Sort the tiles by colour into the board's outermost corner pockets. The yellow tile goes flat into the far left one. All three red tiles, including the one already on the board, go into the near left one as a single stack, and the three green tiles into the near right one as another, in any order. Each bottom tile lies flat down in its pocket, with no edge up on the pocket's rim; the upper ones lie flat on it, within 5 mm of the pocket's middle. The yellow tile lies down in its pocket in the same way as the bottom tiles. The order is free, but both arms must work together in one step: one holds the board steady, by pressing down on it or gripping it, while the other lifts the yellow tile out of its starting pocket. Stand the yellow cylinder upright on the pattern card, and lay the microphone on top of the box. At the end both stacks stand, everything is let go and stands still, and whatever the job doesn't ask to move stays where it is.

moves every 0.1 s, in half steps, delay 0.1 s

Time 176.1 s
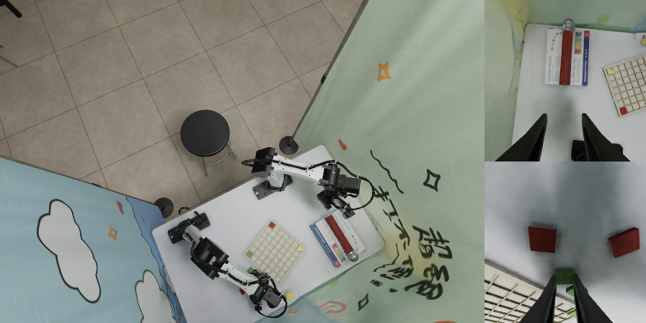C576 R520839198499600501400499493024 L600793277525588459415499447050

R512440490490500485490
R509430500490500485490
R504428509491500486490
R496434525494484490490
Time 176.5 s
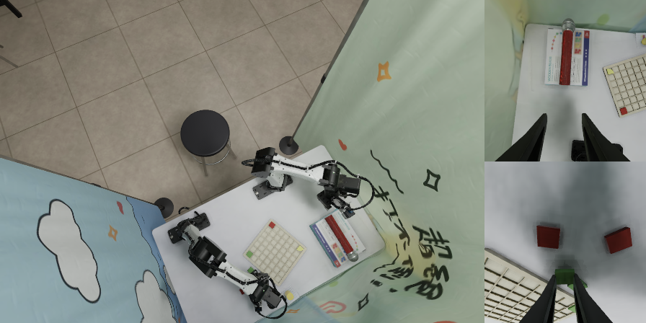C576 R520835198502600499400502493024 L600793277525588459415499447050

R486444540496470495490
R477456560498456499490
R471466575501448503490
R469476581501444503490
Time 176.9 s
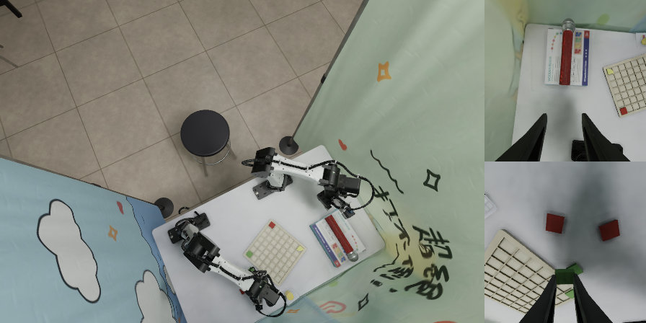C576 R519829202505600497401504484023 L600793277525588459415499447050

R470480579499442502490
R471486575500442500490
R477490569498442499490
R480498559497442496490
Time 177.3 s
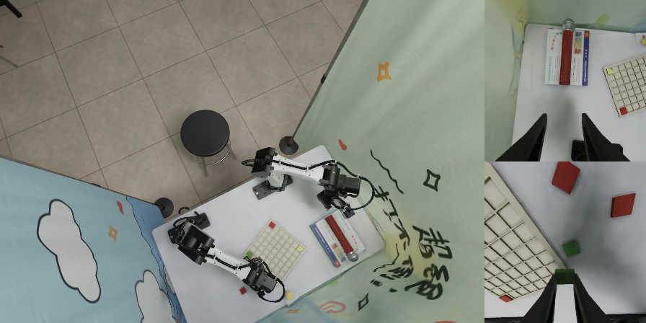C576 R514829213501600499409501460024 L600793277525588459415499447050

R485500549497444496490
R497498532498456492490
R508498520495458488490
R509500516495460488490
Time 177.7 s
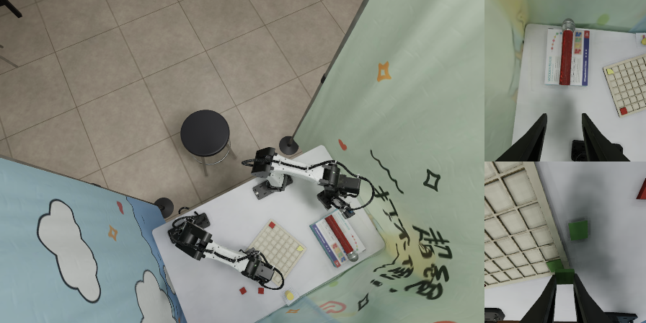C576 R510831221498600501420499441024 L600793277525588459415499447050

R509500516495460488490
R514500512495468488490
R519500508495476488490
R522500505495482488490
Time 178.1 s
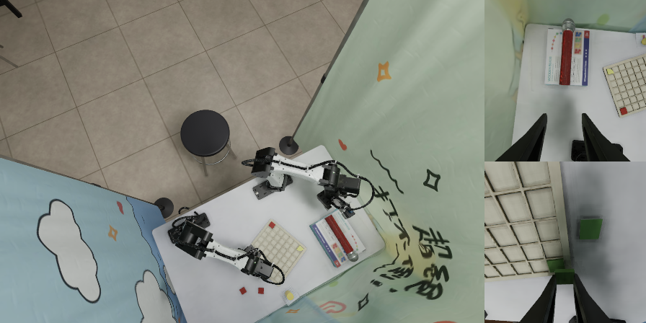C576 R510833223497600501429499430024 L600793277525588459415499447050

R521504507497486489490
R519506508498488492490
R515506506498490492490
R511504506498492495490
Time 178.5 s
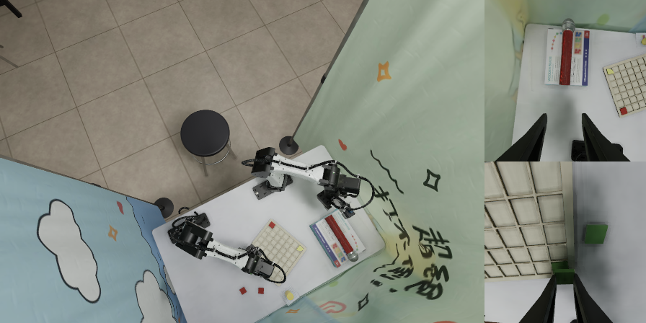C576 R511833223500600500431500428024 L600793277525588459415499447050

R508506506498492495490
R508506506498492495490
R506506506498492495490
R506504506500492496490
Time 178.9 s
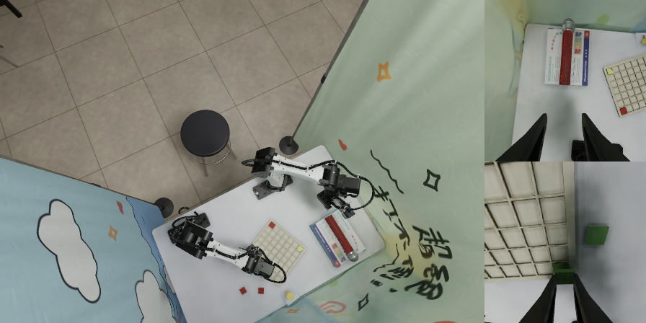C576 R512834223500600500431500428024 L600793277525588459415499447050

R506504506500492496490
R506504506500492496490
R506504506500492496490
R506504506500492496490
R506504506500492496490
R506504506499494497490
R505502507499494497490
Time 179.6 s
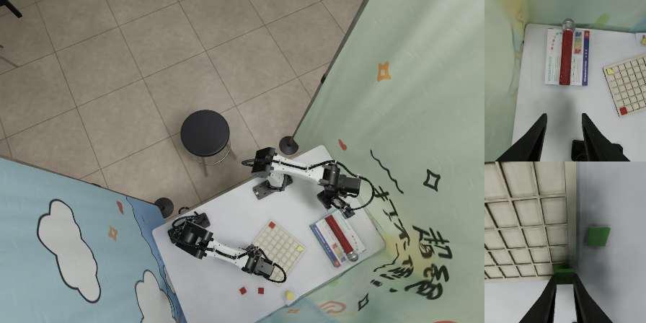C576 R512834223501600500432500426024 L600793277525588459415499447050

R504500505
hold
hold
hold
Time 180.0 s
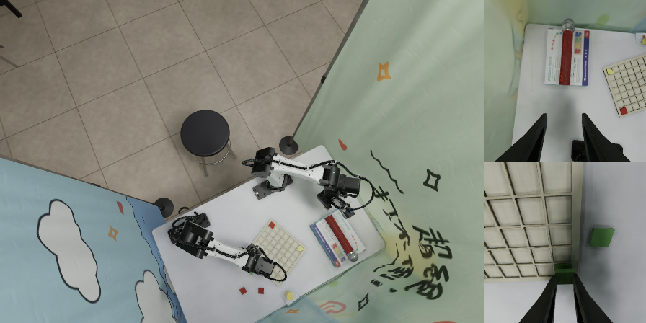C576 R512834224501600499434500425024 L600793277525588459415499447050

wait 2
R502496501
R502496501
R502496501
R502496501
R502496501
R502496501
R503500504
R502504508502500501490
R501506507
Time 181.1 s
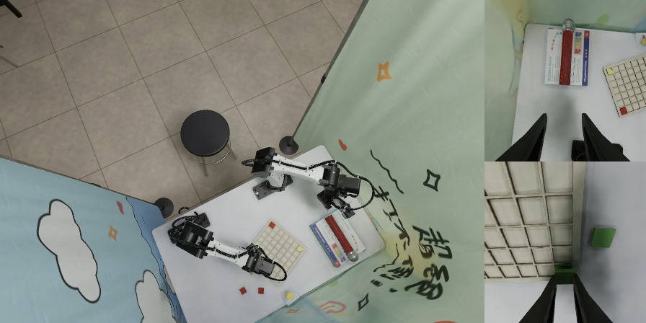C576 R512835224501600499434500425024 L600793277525588459415499447050

R499508506
R496512503502502505490
R495516504502502505490
R495518504503502506490
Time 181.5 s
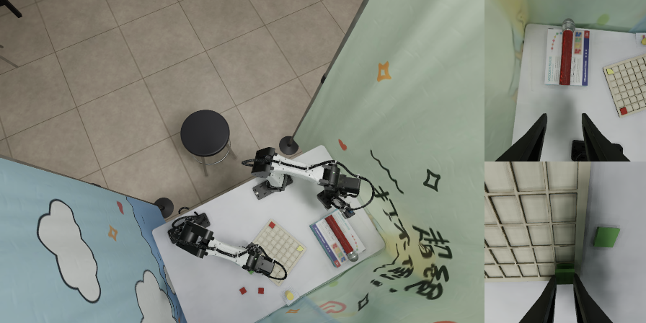C576 R513835225501600499435500424024 L600793277525588459415499447050

R494522503504502509490
R492526502503504511490
R492526502504504509490
R492524502504504509490
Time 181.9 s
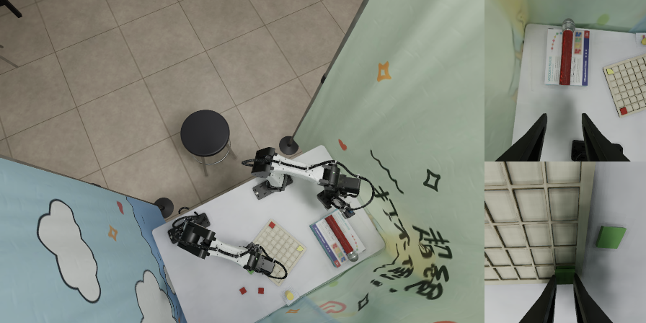C576 R512837225499600500435500424024 L600793277525588459415499447050

R500500500500500500490
hold
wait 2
R500500500500500500514
R500498500500500500514
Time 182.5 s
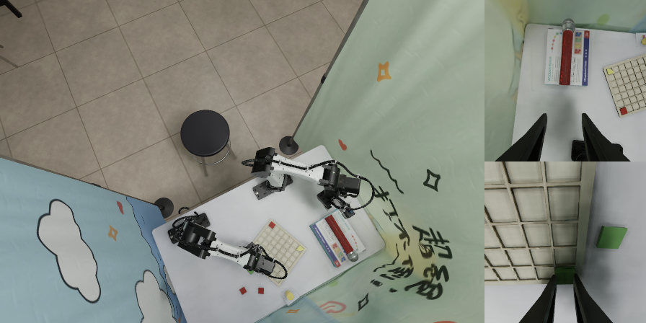C576 R512837225499600500435500424025 L600793277525588459415499447050

R505482498497500494511
R509466496495500488500
R512456495495500484500
R513448493493502483500
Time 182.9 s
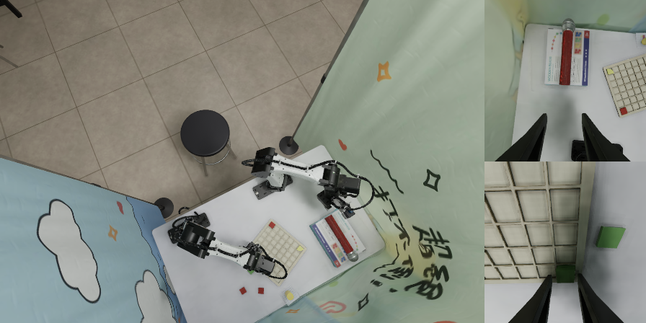C576 R513835225501600499435500424036 L600793277525588459415499447050

R509448478495502488500
R504450462498502492500
R502462436500508500500
R500472419501514503500
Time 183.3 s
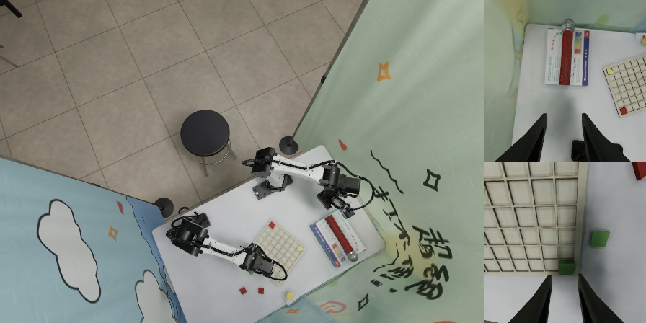C576 R515829222508600497435502424036 L600793277525588459415499447050

R497488428503516506500
R490516447507514513500
R487526461510514515500
R488524462509514514500
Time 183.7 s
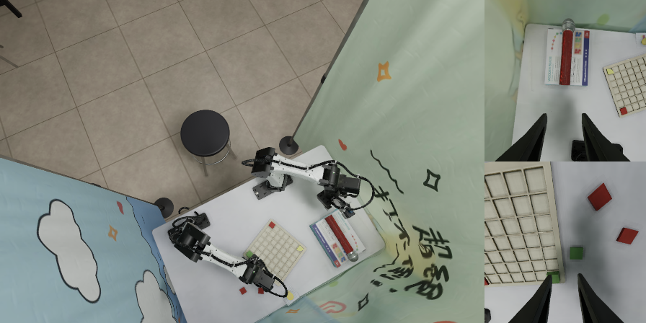C576 R516828211508600496429502429036 L600793277525588459415499447050

R492518464506514510500
R493510476505510507500
R492512485503508506500
R493514487504506505500
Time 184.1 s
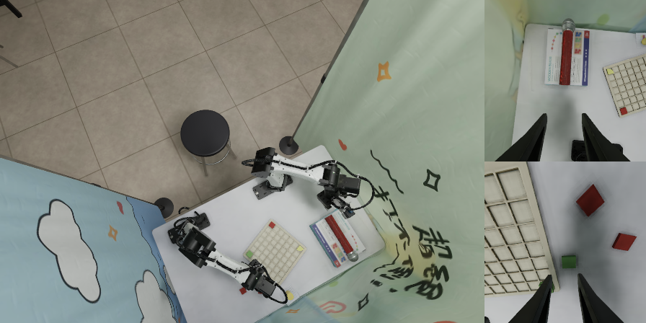C576 R515831207505600497427501432036 L600793277525588459415499447050

R493518487504506505500
R494522486503506504500
R496524486503506504500
R498524487
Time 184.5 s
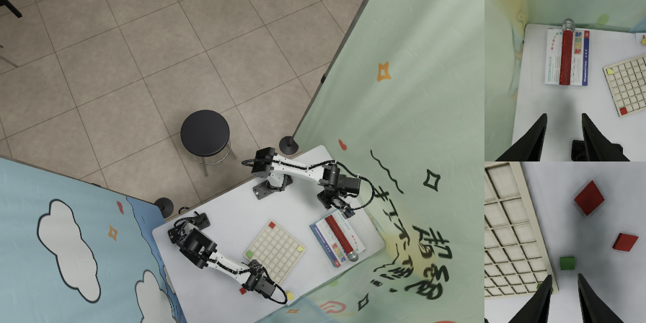C576 R515832207503600498426501433036 L600793277525588459415499447050

R497522489
R495518488
R494516490
R493516492
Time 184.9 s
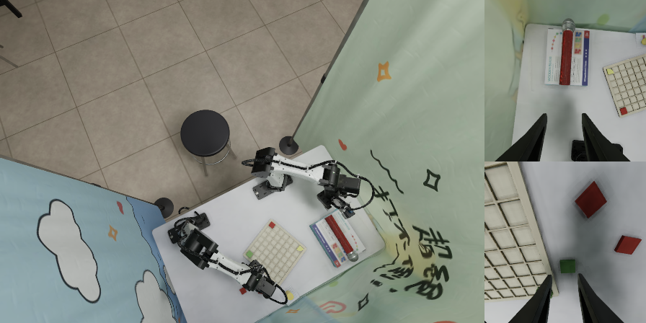C576 R515833207503600498426501433036 L600793277525588459415499447050

R491516491
R491516491503504504500
R491516491503504504500
R490516493503504504500
R490516493503504504500
R490516493503504504500
R490516493503504504500
R493514492503504504500
R492514494
R496510495
R496510495
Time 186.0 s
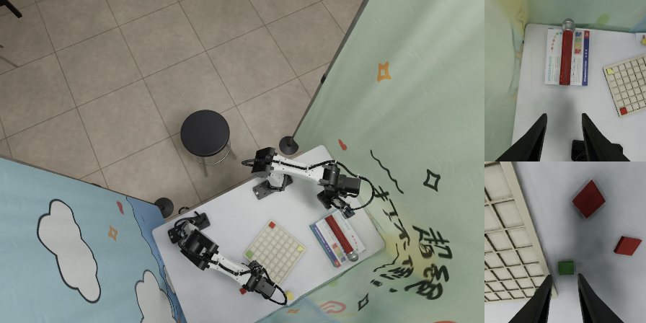C576 R515834206503600498426501433036 L600793277525588459415499447050

R496510495
R496508495
R496510495
R496510495
R496510495
R496510495
R496510495
R496508495
R497504496
R497504496
R497504496
R498504499
hold
R497508501501496503500
R496514503503492504500
R495518504503488506500
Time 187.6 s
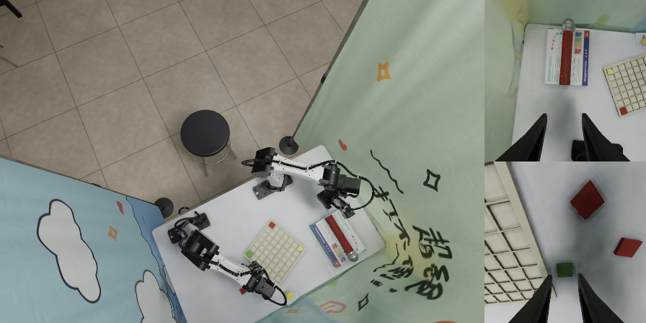C576 R515835206502600498426501433036 L600793277525588459415499447050

R495522504503490506500
R494522503503492506500
R495518504503494506500
R493520505503496506500
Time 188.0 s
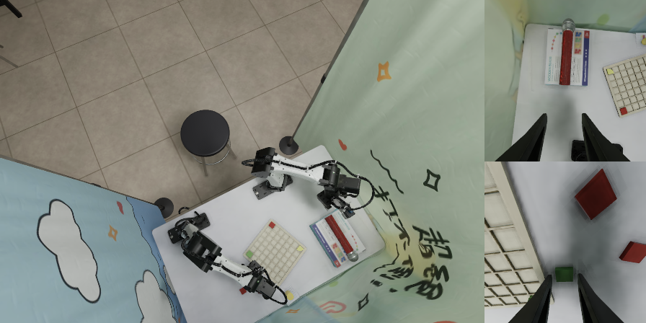C576 R514838206500600500428500430036 L600793277525588459415499447050

R493520505503498506500
R493518505503498506500
R500500500500500500500
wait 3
R500502500500500500479
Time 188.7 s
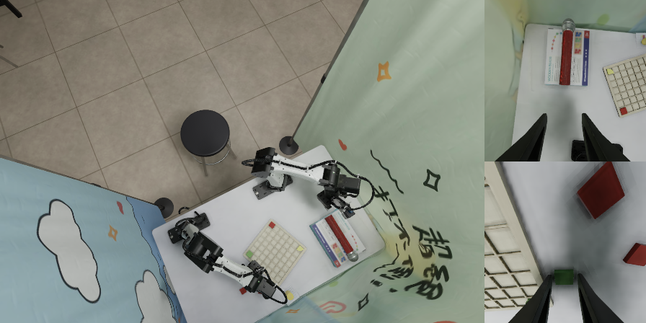C576 R514839206499600501429500430036 L600793277525588459415499447050

R500500500500500500479
R500502500500500500488
R499502502502500501493
R497502501502500501493
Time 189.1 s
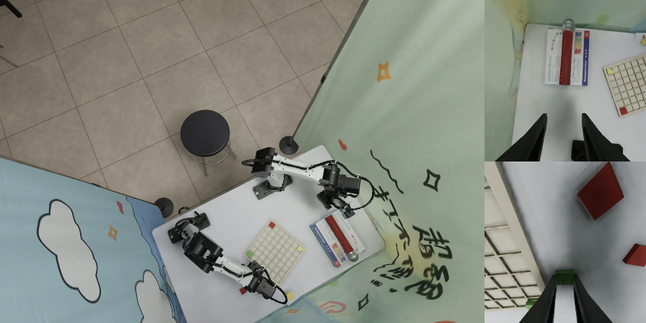C576 R514839206499600500429500430023 L600793277525588459415499447050

R499500502502500501493
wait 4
R503484499497500496490
R506468497495500493490
R510456494492500489490
R511442492490500485490
R507426513490500485490
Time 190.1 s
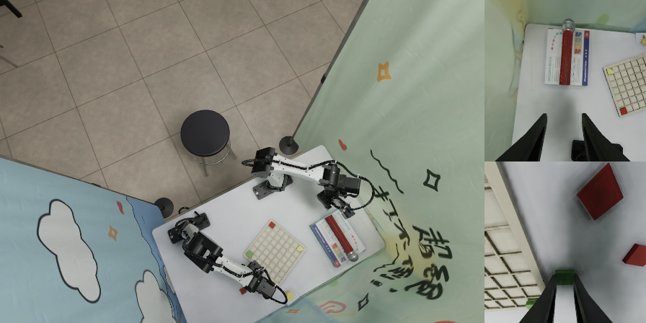C576 R514838206500600500429500430023 L600793277525588459415499447050

R500414534491500486490
R488430566497494496490
R477454585504488505490
R471476589508486511490
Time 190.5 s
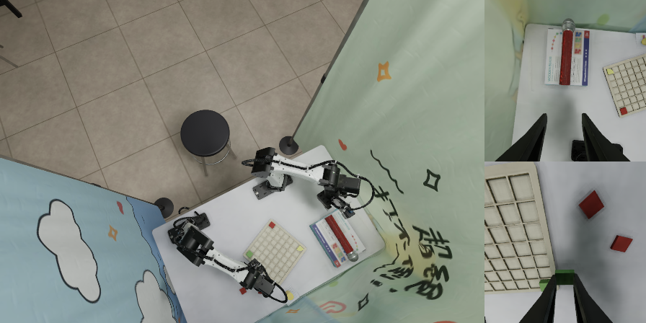C576 R516829209507600496431502428023 L600793277525588459415499447050

R472484562508492511490
R475492548503498506490
R481496540
R483500541
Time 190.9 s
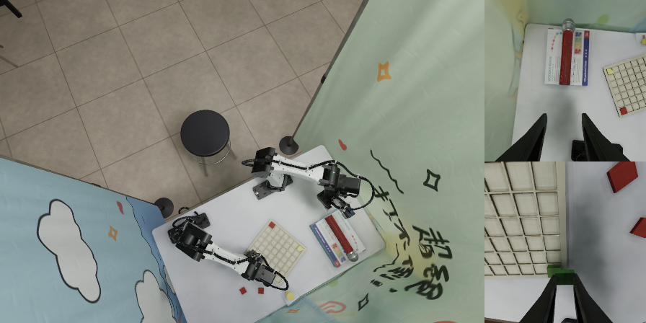C576 R513830218501600499435500424024 L600793277525588459415499447050

R494496533
R501492523498504492490
R510492515496504491490
R515492510496502491490
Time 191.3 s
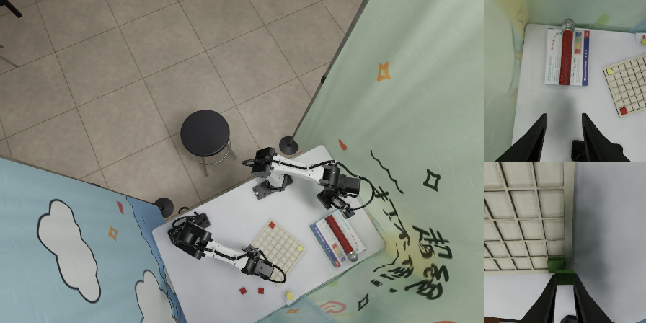C576 R510832223498600501435499424024 L600793277525588459415499447050

R520494509498502492490
R520498509498500492490
R516500508498502495490
R514500507
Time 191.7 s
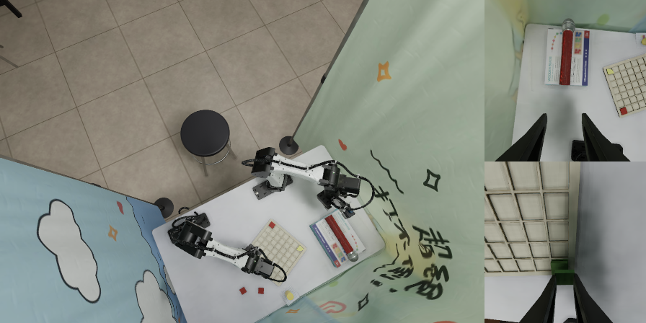C576 R511833223500600500436500423024 L600793277525588459415499447050

R510500507
R508500506
R508500506
R508500506
R508500506
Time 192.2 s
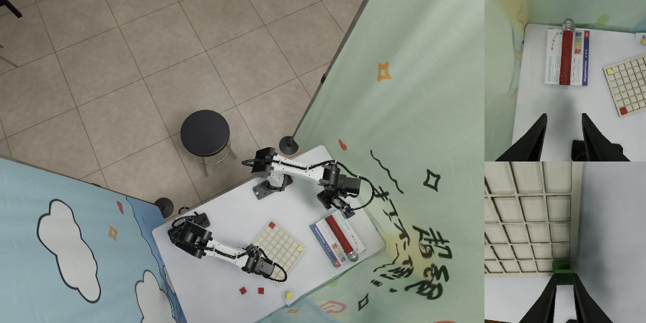C576 R512833223500600500436500423024 L600793277525588459415499447050

R506500506
R504500505
hold
hold
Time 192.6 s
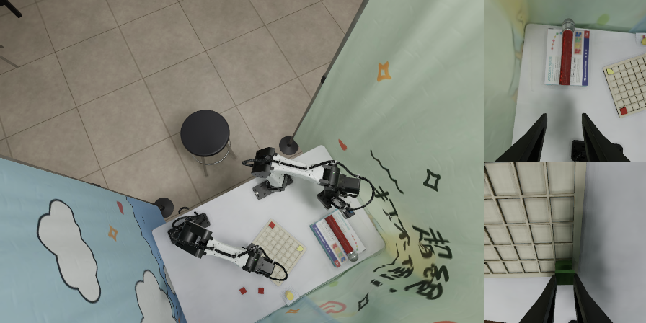C576 R513833224501600499435500424024 L600793277525588459415499447050

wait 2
R498502504
R499504506501500503490
R497510505
R495514504502500505490
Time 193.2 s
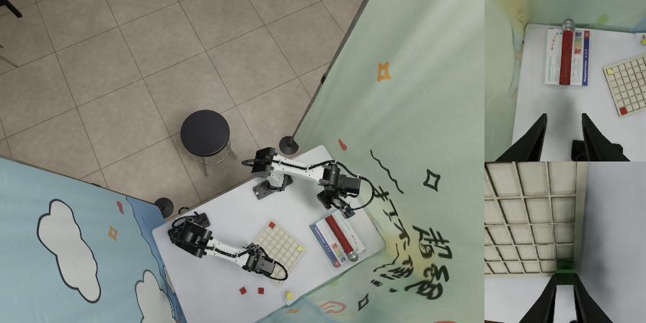C576 R513833224501600499435500424024 L600793277525588459415499447050

R494514503503500506490
R492516502503500506490
R492514502503500506490
R492512502502500505490
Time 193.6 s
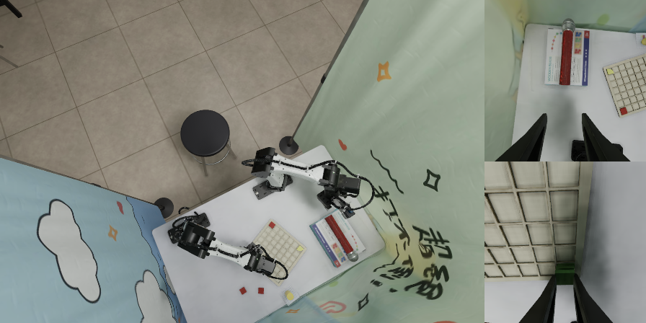C576 R512835225498600500435499424024 L600793277525588459415499447050

R492514502503500506490
R500500500500500500490
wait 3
R500498500500500500514
R501496498499500497514
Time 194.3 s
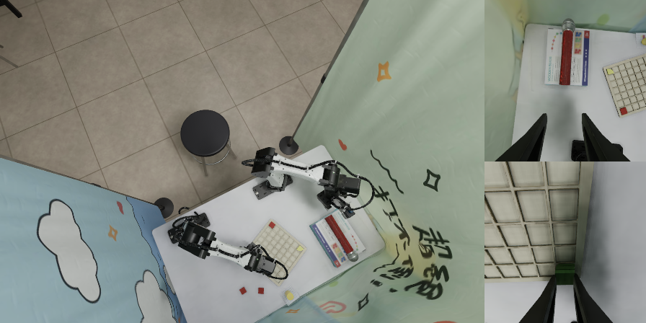C576 R512835225498600501435499424025 L600793277525588459415499447050

R505480498497500494511
R509466496495500488500
R509454496494500486500
R512442495492500480500
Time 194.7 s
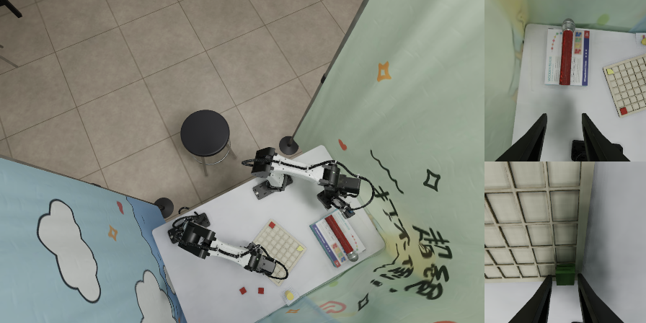C576 R513835225499600500435500424036 L600793277525588459415499447050

R506434476493500483500
R499434459495500488500
R490446434498506495500
R482450414499512497500
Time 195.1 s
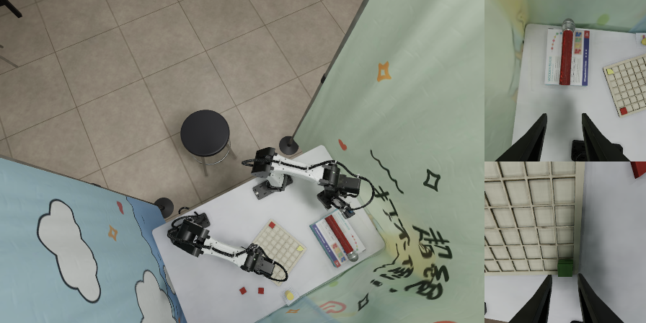C576 R514829222506600497434502425036 L600793277525588459415499447050

R477462424500512500500
R472480429502512505509
R472496429504512509509
R473500427504512509506
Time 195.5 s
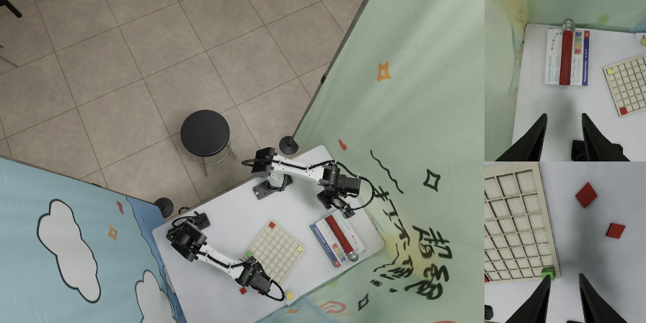C576 R513825209508600495427502432042 L600793277525588459415499447050

R473502422505514507500
R472504424506512506500
R475506428504512505500
R475512439504512505500
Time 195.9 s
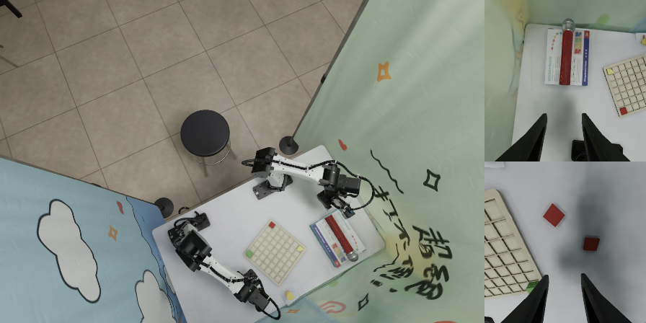C576 R510827196505600496420501440045 L600793277525588459415499447050

R480512453504510505500
R485510460504508505500
R488508462503508504500
R490502472502506501500
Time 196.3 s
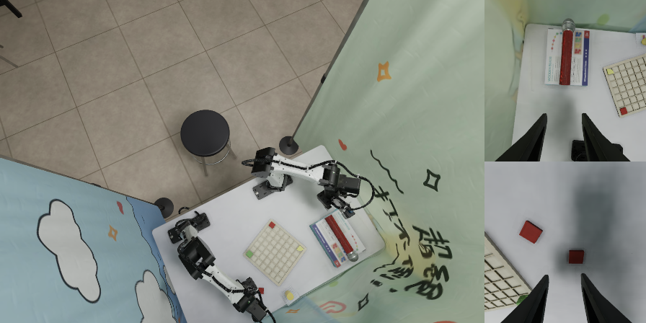C576 R508831189502600498416501446045 L600793277525588459415499447050

R491502479
R492502485
R495508484
R495512484
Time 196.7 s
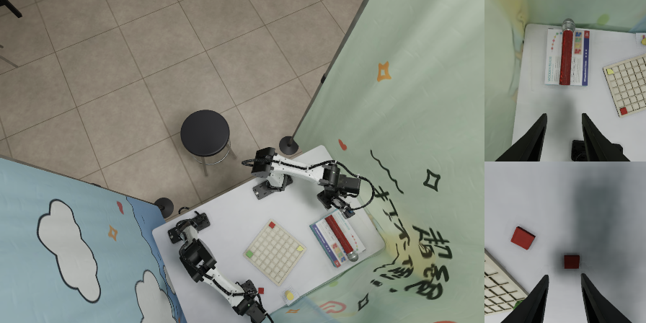C576 R507833187501600498415500448045 L600793277525588459415499447050

R496514482
R496514482
R494512486
R492508489
